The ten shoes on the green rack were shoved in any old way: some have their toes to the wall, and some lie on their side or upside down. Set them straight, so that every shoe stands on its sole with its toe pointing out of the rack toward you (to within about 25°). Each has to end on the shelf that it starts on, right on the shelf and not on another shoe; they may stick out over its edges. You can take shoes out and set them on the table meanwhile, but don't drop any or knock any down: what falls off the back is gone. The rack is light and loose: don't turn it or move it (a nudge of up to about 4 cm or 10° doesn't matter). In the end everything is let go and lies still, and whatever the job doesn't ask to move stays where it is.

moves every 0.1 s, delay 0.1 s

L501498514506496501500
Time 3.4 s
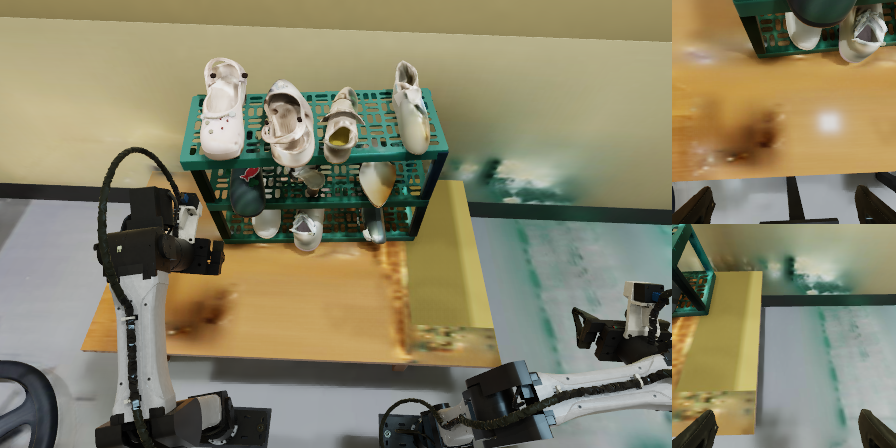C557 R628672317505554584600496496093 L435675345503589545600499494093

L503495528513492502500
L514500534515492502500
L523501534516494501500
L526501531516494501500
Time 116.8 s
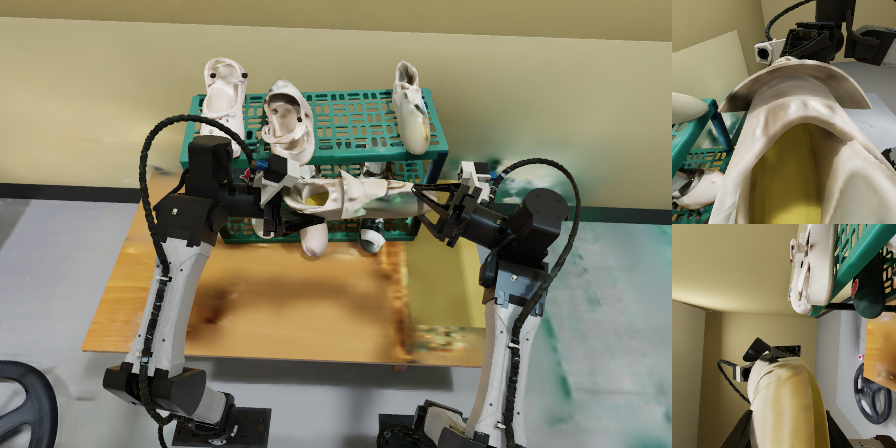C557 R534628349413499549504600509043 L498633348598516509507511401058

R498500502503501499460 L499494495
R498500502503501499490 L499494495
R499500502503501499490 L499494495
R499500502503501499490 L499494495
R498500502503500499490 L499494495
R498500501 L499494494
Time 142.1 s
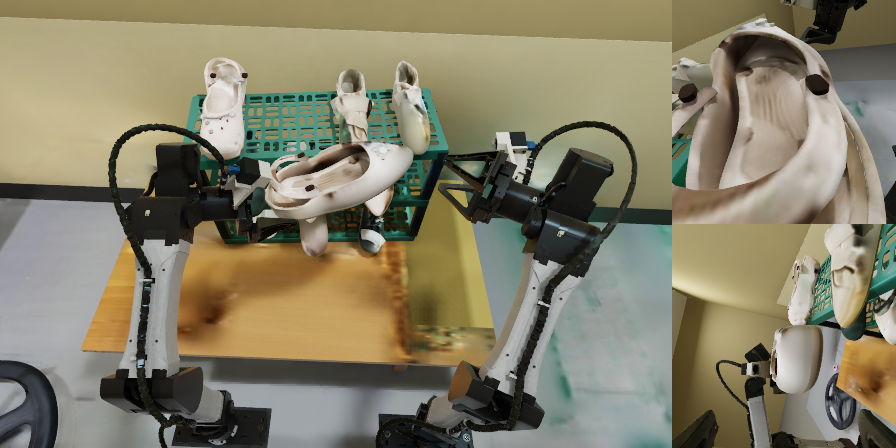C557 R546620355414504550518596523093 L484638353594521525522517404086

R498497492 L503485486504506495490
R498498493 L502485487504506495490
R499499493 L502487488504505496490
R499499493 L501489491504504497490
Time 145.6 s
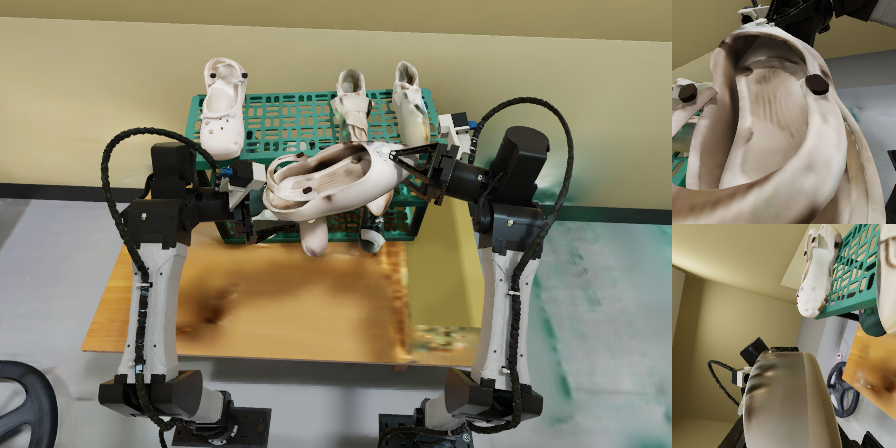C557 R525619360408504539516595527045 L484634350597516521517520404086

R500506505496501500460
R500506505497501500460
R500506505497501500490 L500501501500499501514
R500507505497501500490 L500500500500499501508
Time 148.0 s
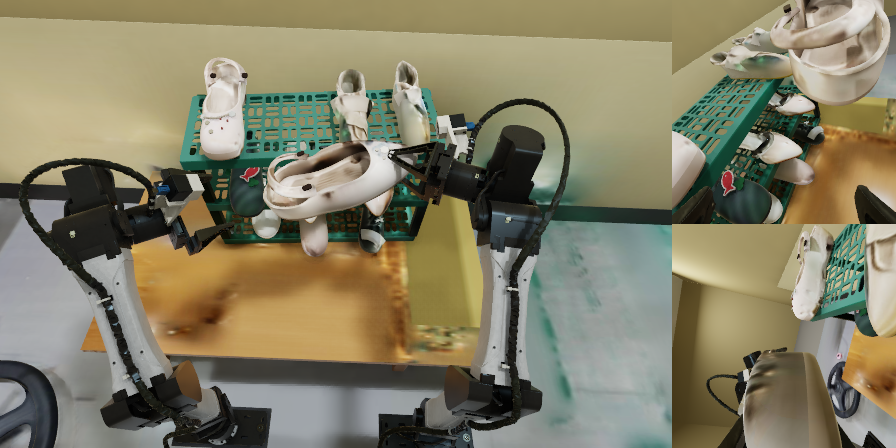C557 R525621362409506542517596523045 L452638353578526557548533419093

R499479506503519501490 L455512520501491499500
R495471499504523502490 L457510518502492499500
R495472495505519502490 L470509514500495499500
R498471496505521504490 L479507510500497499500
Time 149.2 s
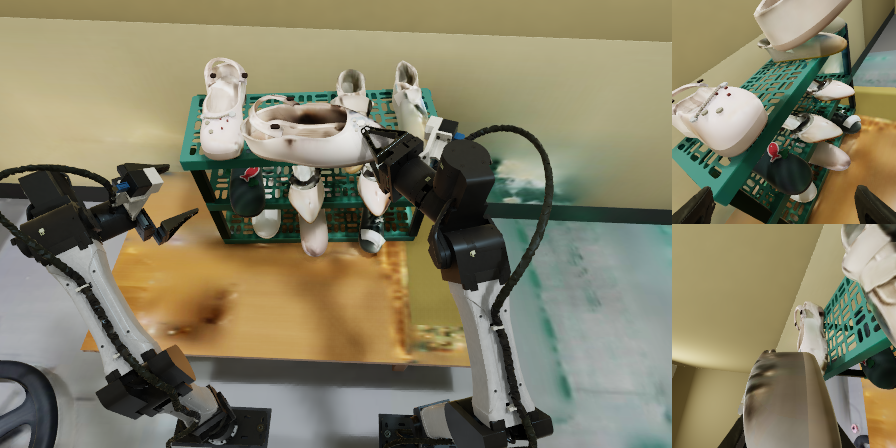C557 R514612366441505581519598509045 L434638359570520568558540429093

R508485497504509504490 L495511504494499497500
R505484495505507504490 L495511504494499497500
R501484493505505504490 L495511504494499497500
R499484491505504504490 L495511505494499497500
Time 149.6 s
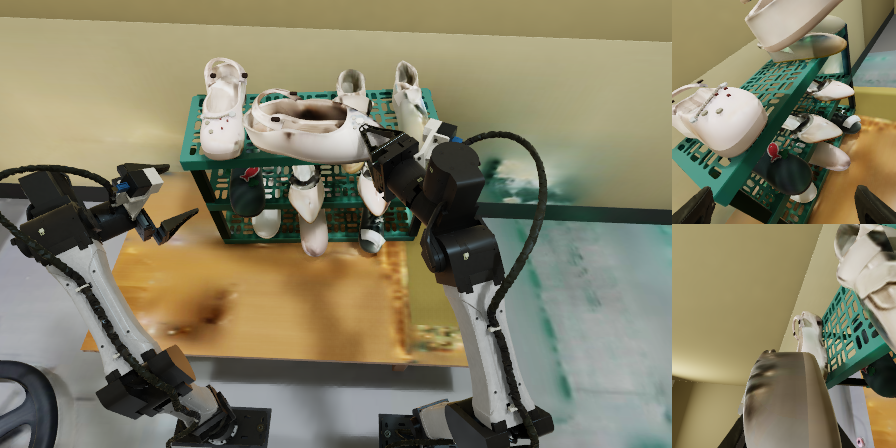C557 R514612367447505584519598506045 L434638359571520568558540429093

R502483492505504504490 L495511505494499497500
R505484494505504503490 L495511505494499497500
R508484495506504503490 L495512505494499498500
R508484494506503503490 L495512505494499498500
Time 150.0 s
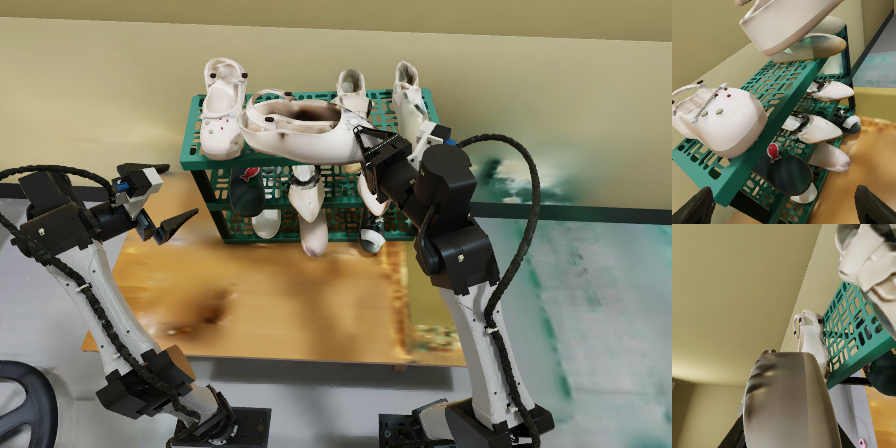C557 R512612366448505585518598506045 L434638359571519568558540429093

R507484494506502503490 L495511504494499498500
R507483493506502503490 L496509503495499498500
R506482493506502503490 L496508503495499499500
R507482493506502503490 L497508503495499499500
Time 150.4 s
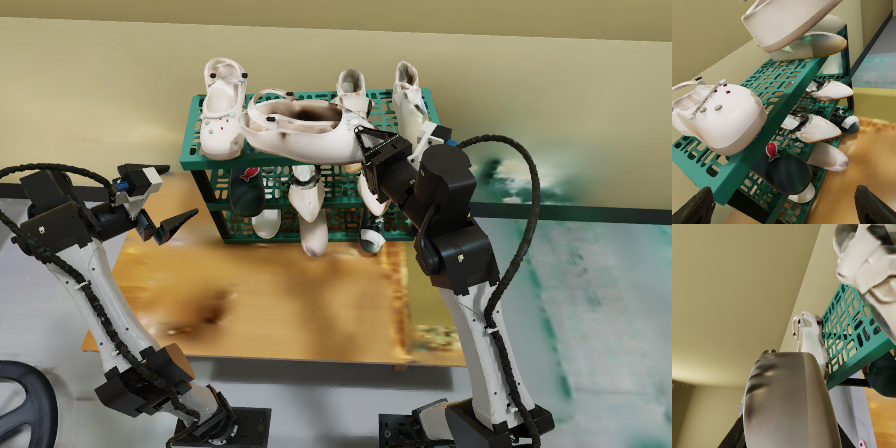C557 R512613366448505585519598505045 L434639360571520568558538428093

R507482493506502503490 L496508503495499499500
R506482493506502503490 L496508503495498499500
R506482493506502503490 L496508503496498499500
R506482493506502503490 L496508503496498499500
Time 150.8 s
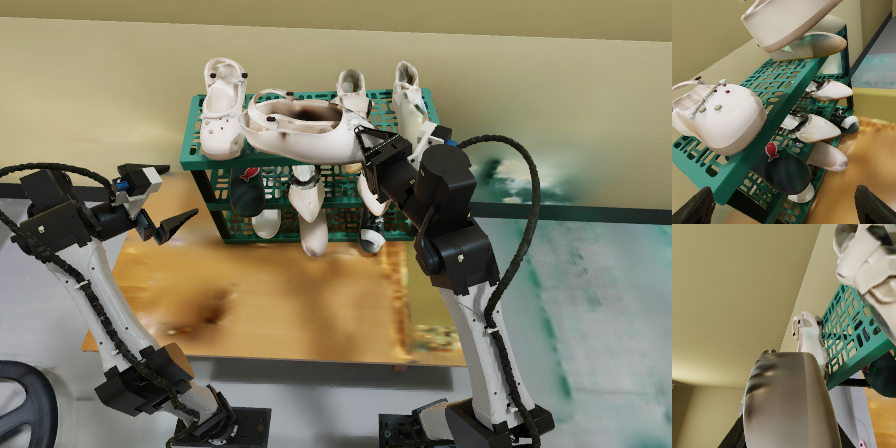C557 R512613367448505585519598505045 L434639360571520567558538428093

R506482493506502503490 L497508502495498499500
R506482493506502503490 L498506501496499499500
R506483493506501503490 L498506501496499499500
R505484494506501503490 L498506501495499499500
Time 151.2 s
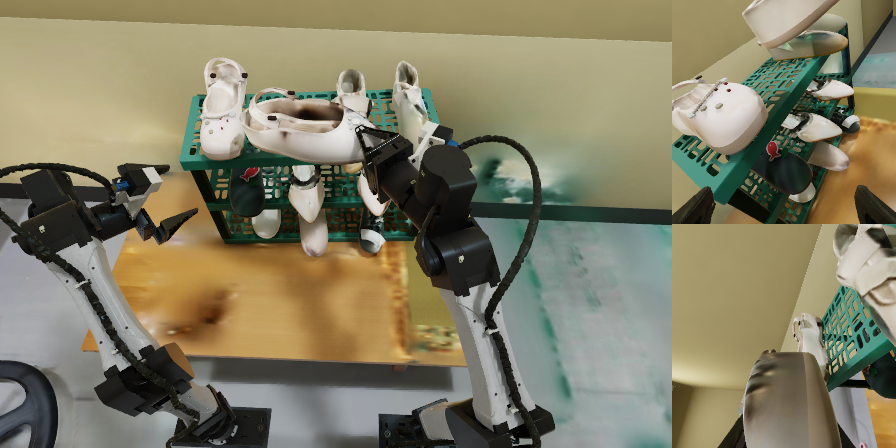C557 R513612366449505586518598505045 L434640360571520568558538428093

R504484494505501503490 L498506501495499499500
R504485495505501502490 L498506501496499499500
R504486496505501502490 L497508502496498499500
R504486496505501502490 L497508502496498499500
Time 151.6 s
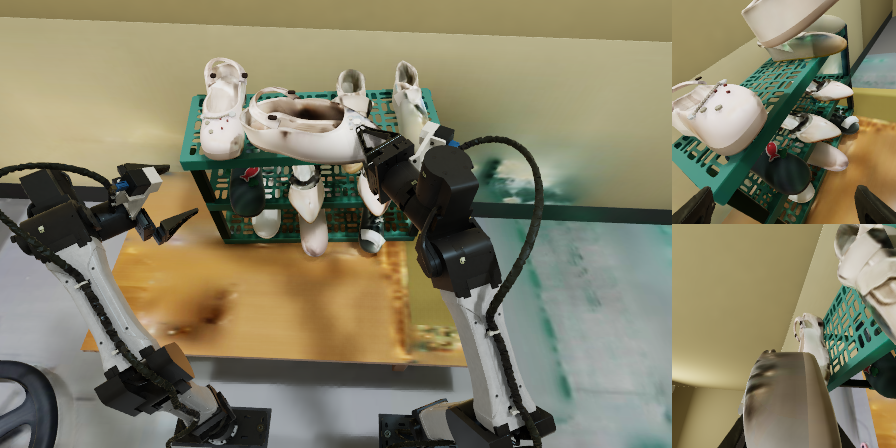C557 R513612366449505586518598506045 L434639360571520568558538428093

R504486496505501502490 L497508502496499499500
R504486496505501502490 L498505501496499499500
R504486496505501502490 L498505500496499499500
R504486496505501502490 L498504501496499500500
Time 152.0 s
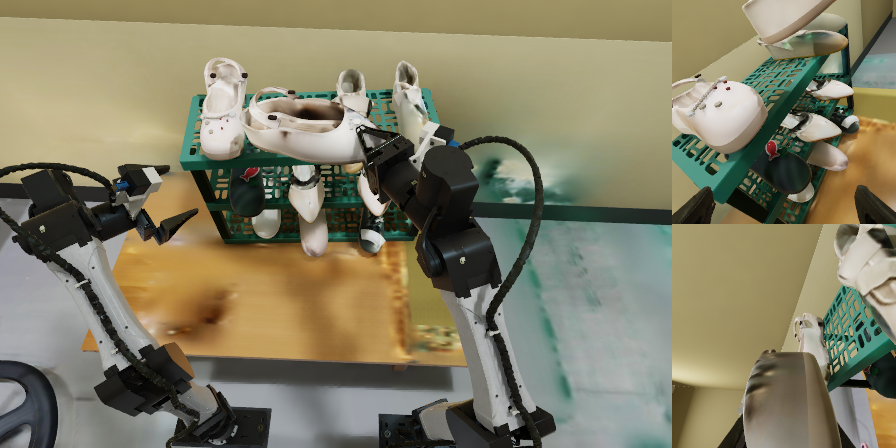C557 R513612366449504586518598506045 L434640360571520567558537428093

R504487496505501502490 L498505501496499500500
R503489497504500502490 L498505501496499499500
R502493498 L497508502495498499500
L497508502495498499500
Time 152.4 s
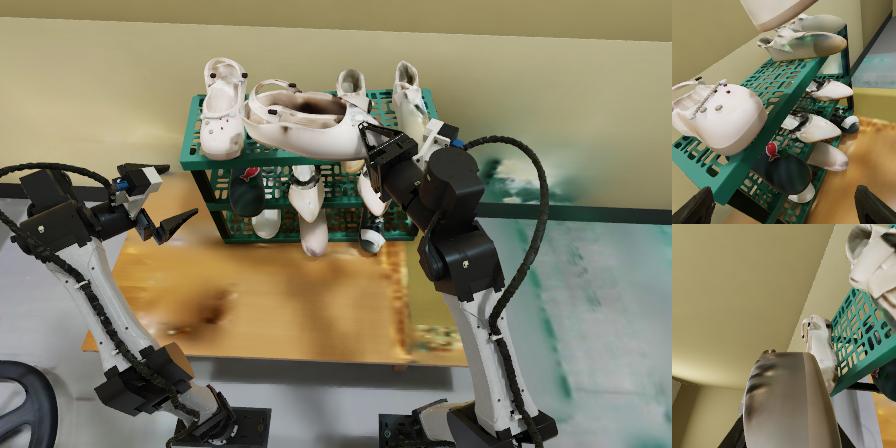C557 R513608365449500586517598510045 L434639360571520567558538428093

L497508502496499499500
R499502501 L497508502495498499500
R498502501 L497508502495498499500
R504502504499507501490 L497508502495499499500
R509503508498514502490 L497508502495499499500
R504504509498520503490 L497508502495499499500
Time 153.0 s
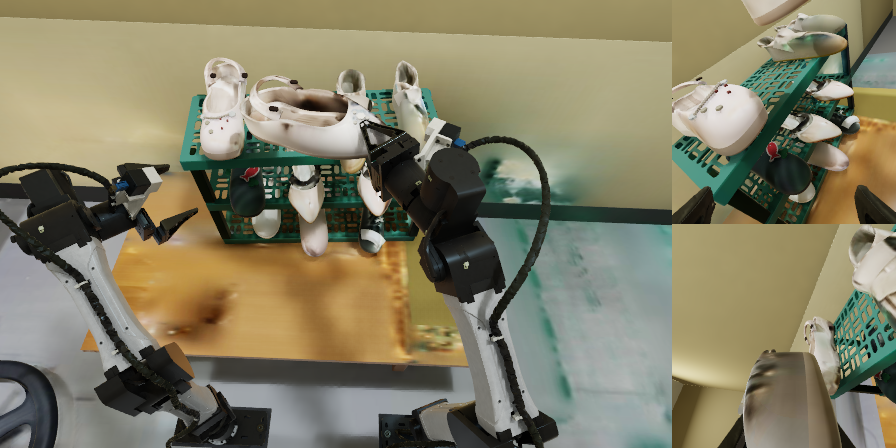C557 R514608365452499588516598510045 L434639360571520568558538428093

R497505508498523504490 L497508503496498499500
R489510511497525505490 L496508503496498499500
R487516518496528505490 L496508503496498499500
R487521524495530505490 L498506501496499499500
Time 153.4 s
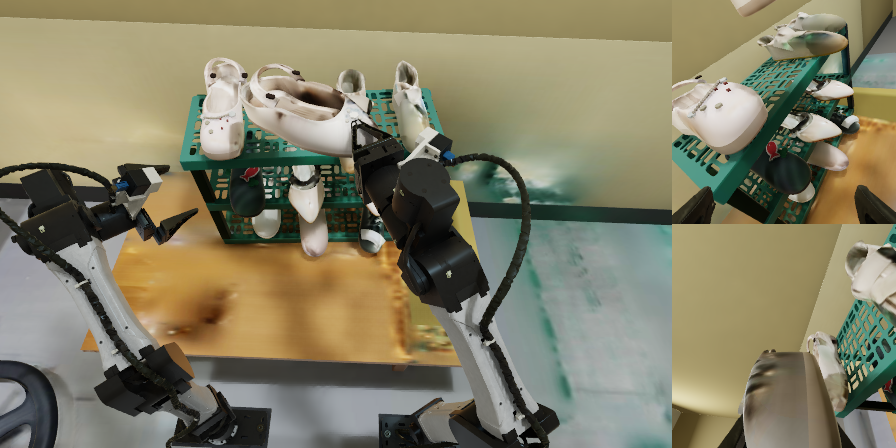C557 R510606363467497594513599508045 L434640360571520568558538428093

R485524526495532504490 L498506501496499499500
R485525524496532504490 L498506501496499499500
R487522520498532504490 L498506501496499499500
R488524519499532505490 L498506501495499499500
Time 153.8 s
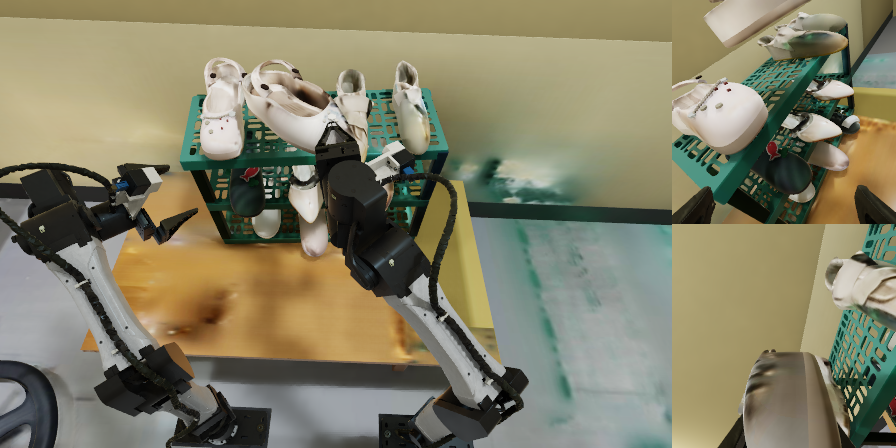C557 R501614370491500600511599501045 L434640360571520568558538428093

R486527520500532504490 L498506501495499499500
R492523515499524502490 L498506501496499499500
R490527515499521501490 L497507502496498500500
R488529516499520500490 L497507502497498500500
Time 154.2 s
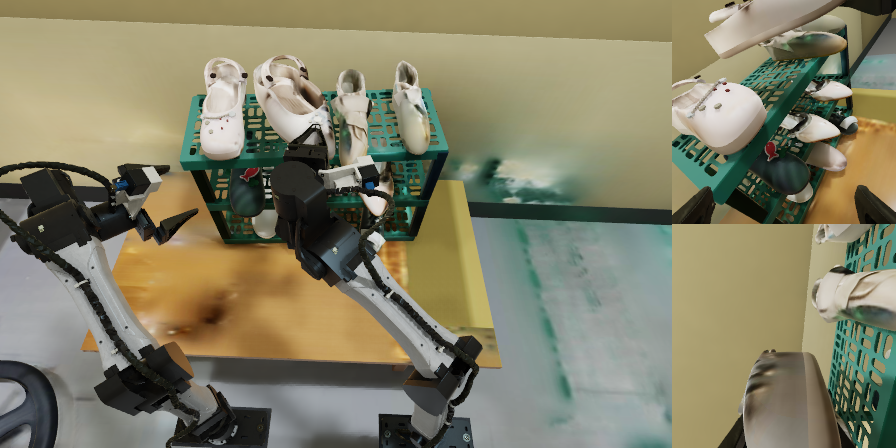C557 R495620375517499599507600500045 L434639360571520567558537427093

R486526515499519501490 L497507502497499500500
R480534519498517499490 L497506502497499500500
R478542521497516497490 L498505501497499500500
R479542520496514496490 L498505501497498500500
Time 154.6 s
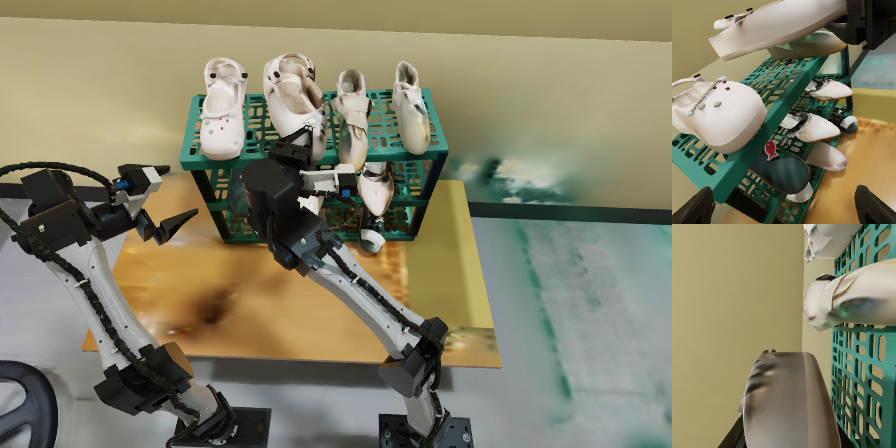C557 R490625380534498594503600501045 L434640360571520567558537427093

R481541520497513496490 L498505501497498500500
R482540520497511496490 L498505501497499500500
R486542516495508493490 L498505501497499500500
R488544513493506490490 L498504500497499500500
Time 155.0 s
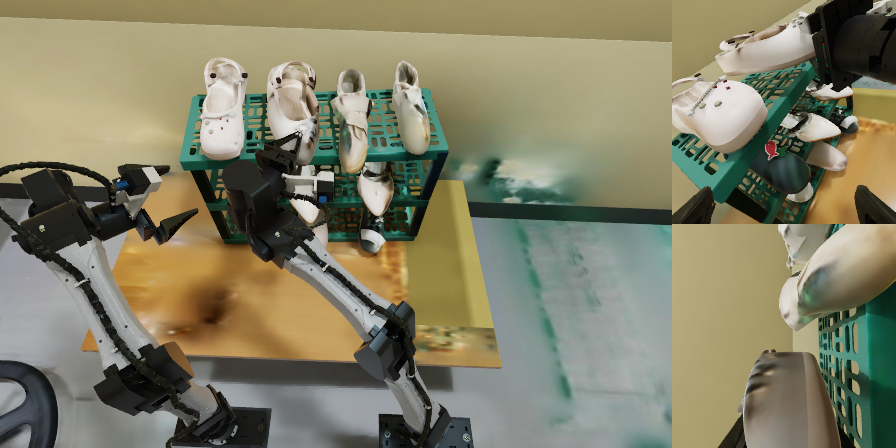C557 R485635387545498589501600502045 L434640360571520567558536427093

R493536508493504490490 L498504501497499500500
R496530505493503490490 L498504501
R493533507491501487490 L498505501
R491538509488500484490 L497505502
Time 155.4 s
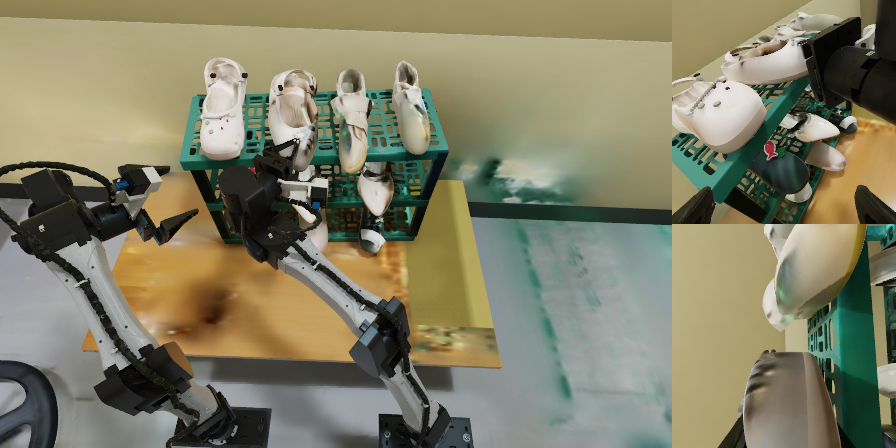C557 R484641388548498587502600501045 L434640360571520567558536427093

R492533508489499485540 L497505502
R492530507490499486540 L497505502
R492529507490499487540 L497505502
R492529507490499486511 L497505502
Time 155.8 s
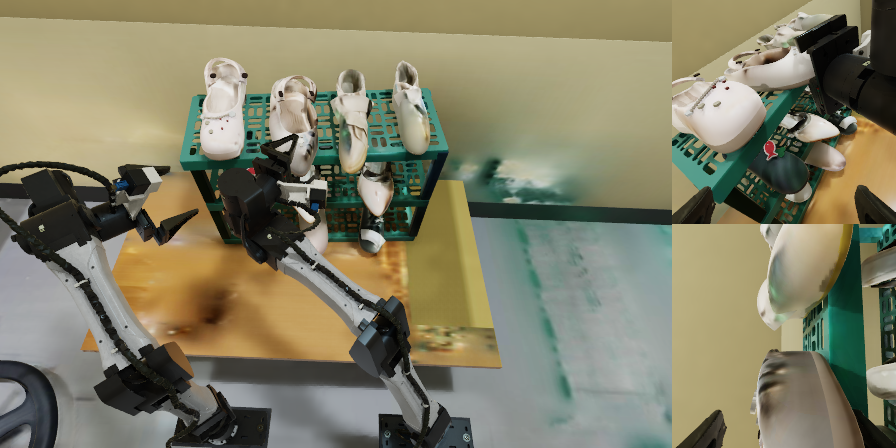C557 R484643388549498587503600500085 L434640360571520567558536427093

R493528506490500486506 L497504502
R493528506490500486500 L498504501
R492529506490500486500 L498503501
R493529507489499485500 L499503501
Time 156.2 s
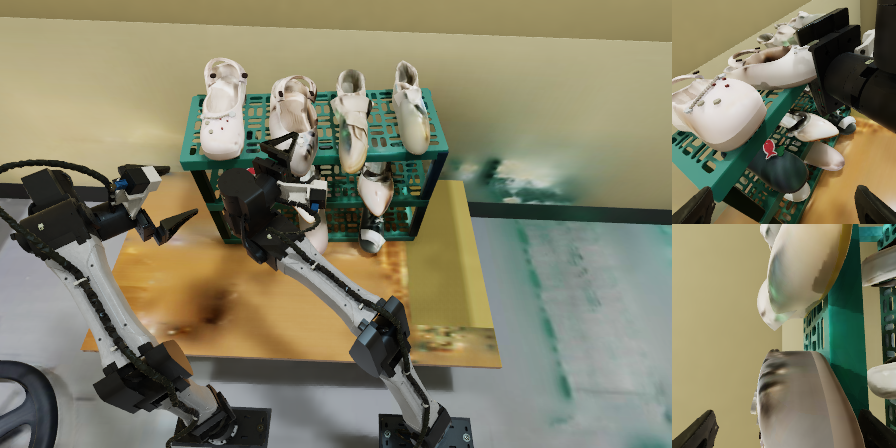C557 R484642388549498587503600501093 L434640360571520567559534427093

R492529507489499485500 L499503501
R492529507489499485500 L499503501
R493529506489500485500 L499503501
R494529506489501485500 L499503501
R492524495490500487500 L499503501
R489518486491500488500 L499502500
R484516474492498489500
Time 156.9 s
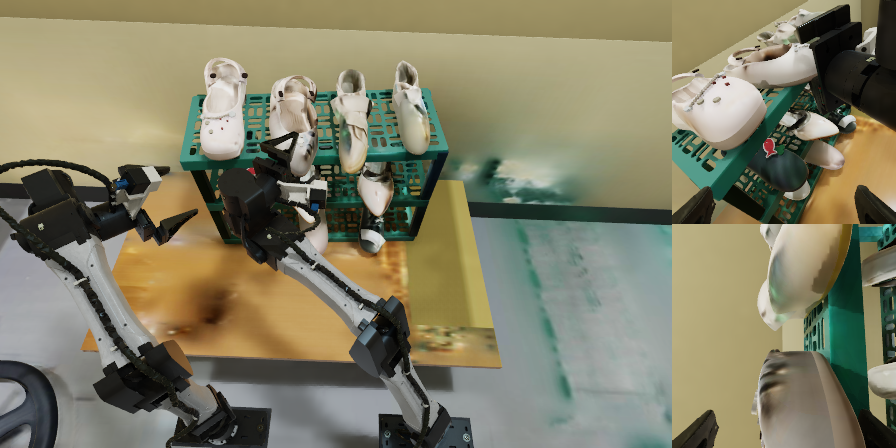C557 R484642388549498587503600501093 L433641360571521567559535427093

R479513464493497490500
R479509461494496492500
R487508473495498493500
R491512479495499492500
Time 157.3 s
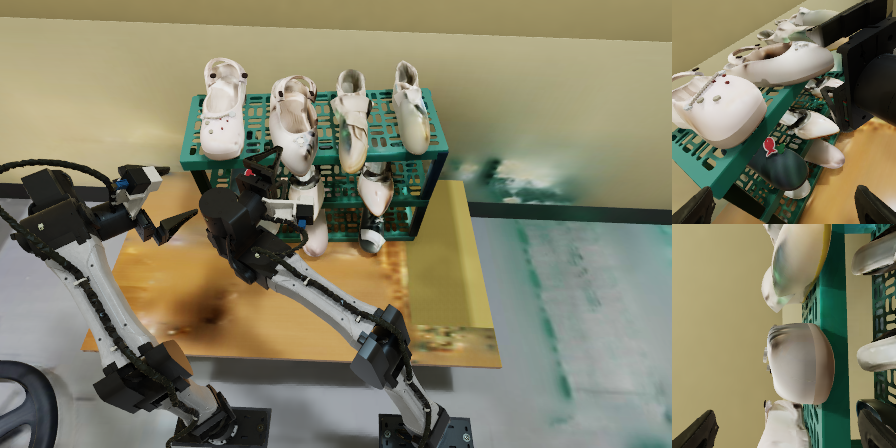C557 R476641377544499590501600501093 L433641361571522567559535427093

R492516482494499490500
R491518482494499489500
R490515482494498490500
R491514484495498490500
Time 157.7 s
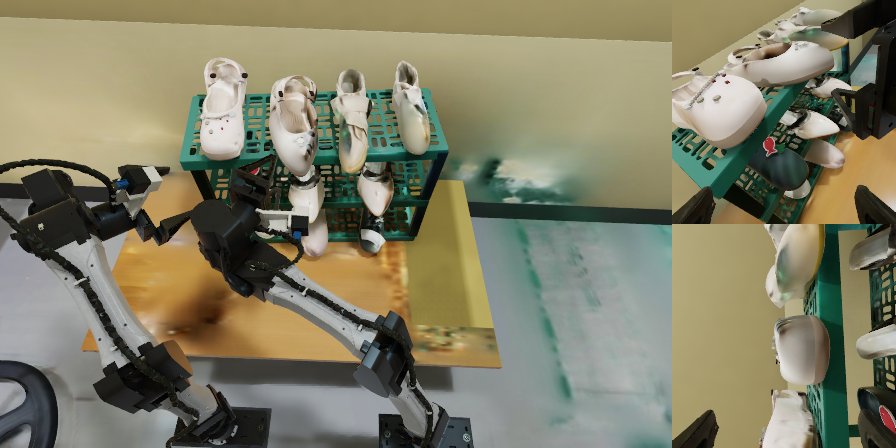C557 R474641371543499590499600502093 L433641361571522567559535427093

R494514491495500489500
R496515494494500488500
R495514494494500488500
R494514492494499487500
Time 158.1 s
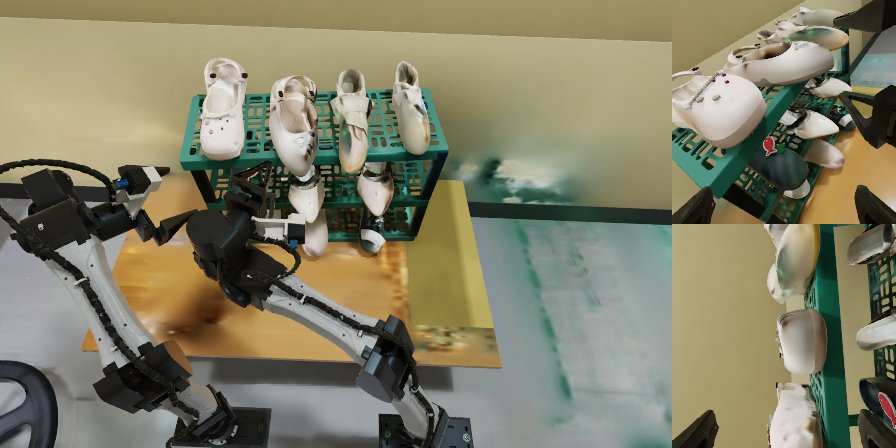C557 R473640368542498591495600504093 L433641360571522567559534427093

R493513491494499488500
R494513491494499488500
R495513493494499488500
R496514496494499488500
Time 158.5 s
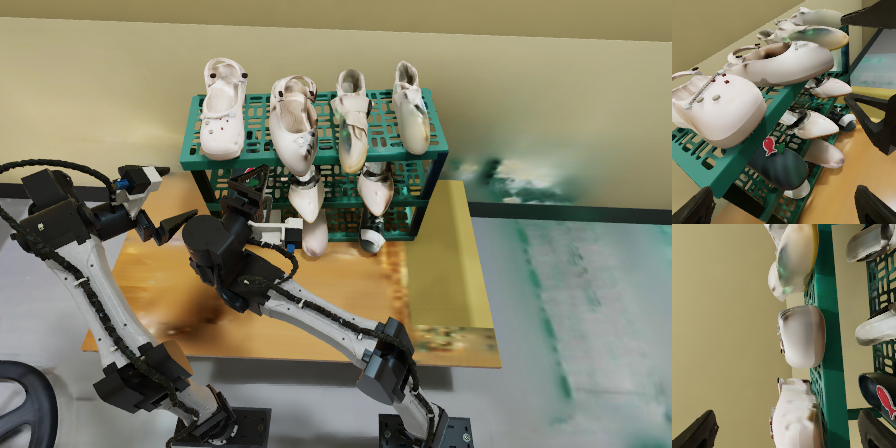C557 R472640365541499591494600504093 L433641360571522567559534427093

R497514498494499487500
R498514499494500487500
R498513499494500487500
R498514499494500487500
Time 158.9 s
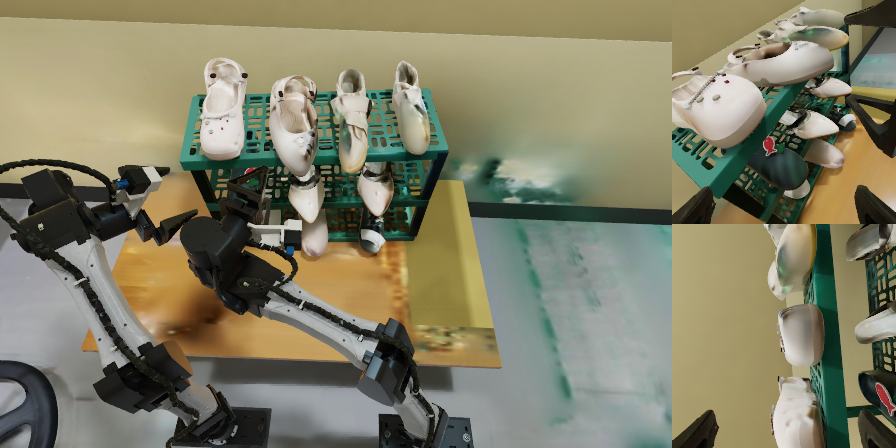C557 R471640364541499591494600504093 L433641360571522567559534427093

R497514500494500487500
R497514500494499487500
R497514500494499487500
R497514500494499486500
R497514500494500486500
R497514500494500486500
R497515500494500486500
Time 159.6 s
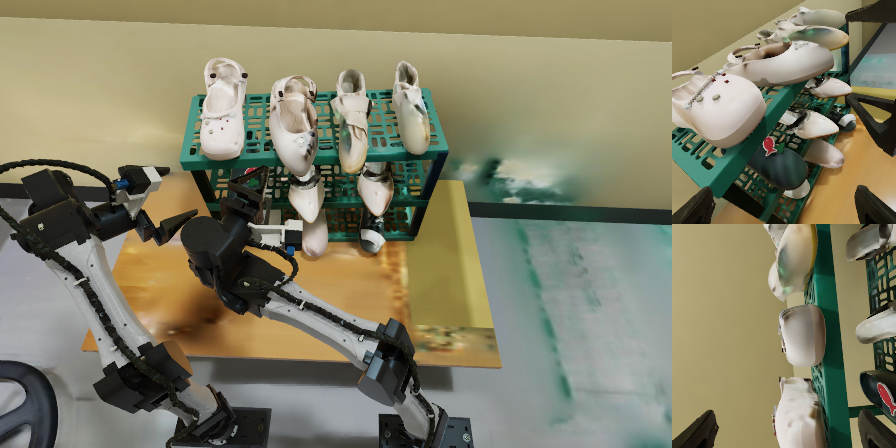C557 R472639364541499591493600505093 L433641360571522567559534427093

R496516500493499485500
R496516500493499485500
R496516500493499485500
R497515500494500486500
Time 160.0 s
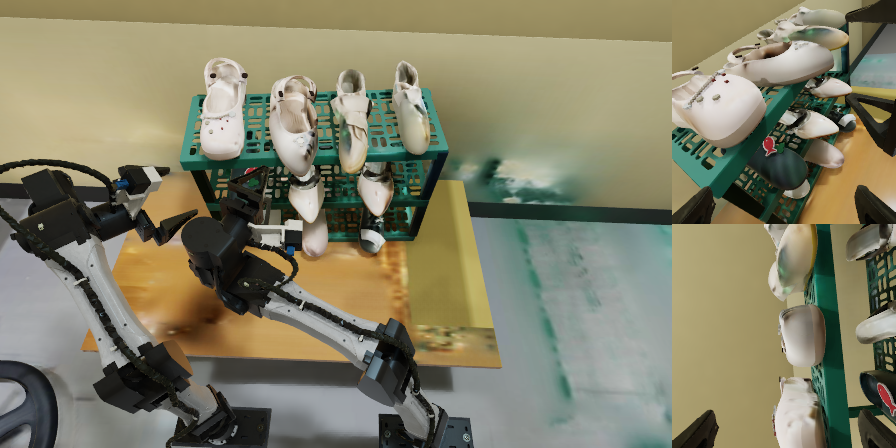C557 R472639364541499591493600504093 L433641360571522567559534427093

R497514500494500486500
R497514500494500487500
R496515500494499486500
R496515500493499485500
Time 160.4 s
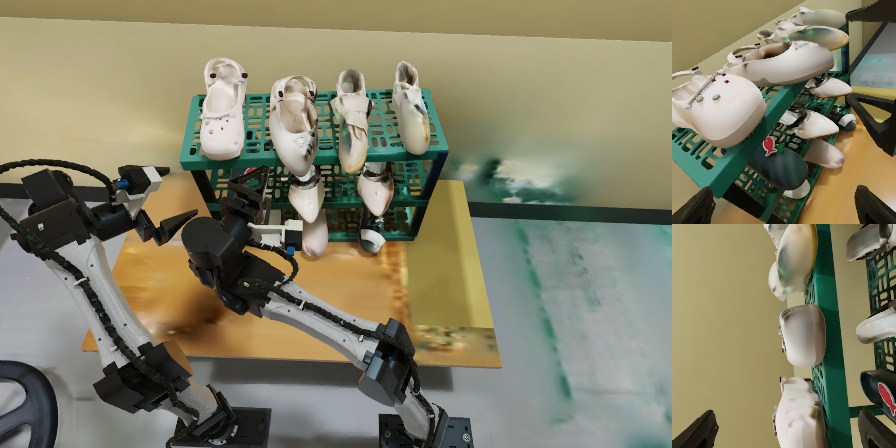C557 R472639364541499591493600505093 L433641360571522567559534427093

R496516500493499485500
R496516500493500485500
R497515500494500486500
R497514500494500487500
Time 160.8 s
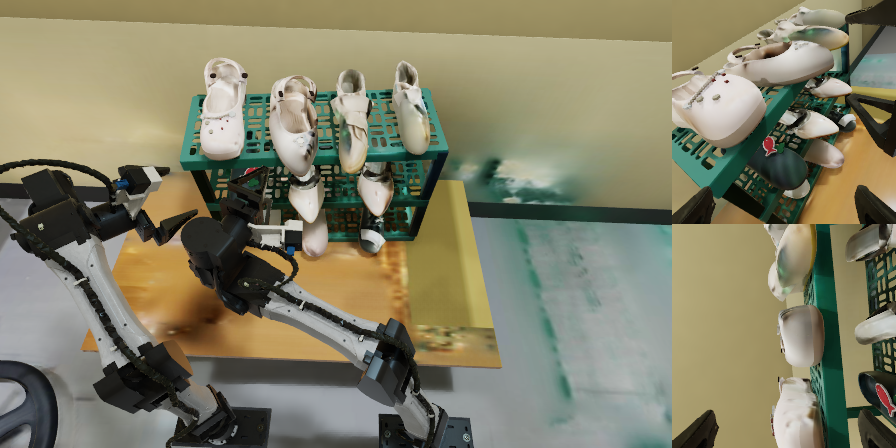C557 R472640364541499591494600504093 L433641360571522567559534427093

R496514500494499487500
R496514500494499486500
R496514500494499486500
R497514500494500486500
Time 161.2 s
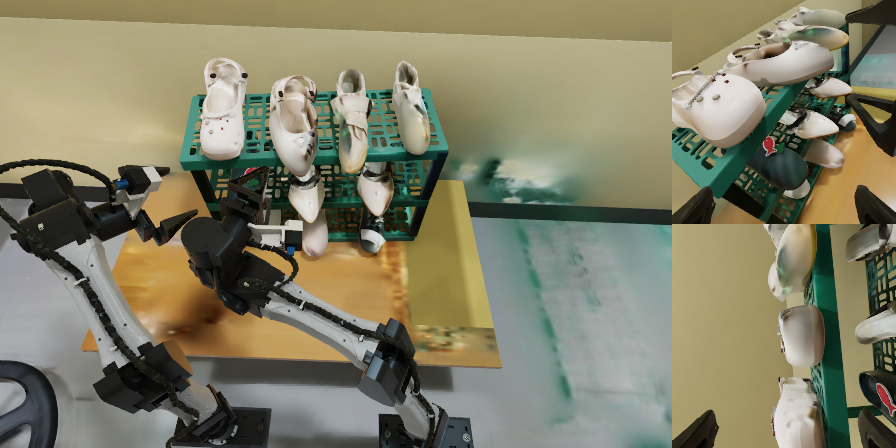C557 R472639364541499591493600504093 L433641360571522567559534427093

R497515500494500486500
R496516500493500485500
R496516500493499485500
R496516500493499485500
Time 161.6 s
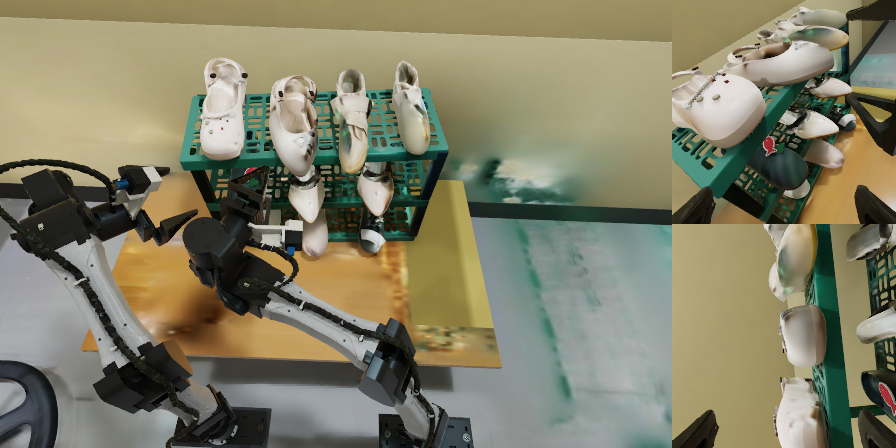C557 R472639364541499591492600505093 L433641360571522567559534427093

R496515500493499485500
R496514500494500486500
R497513500494500487500
R497513500494499487500
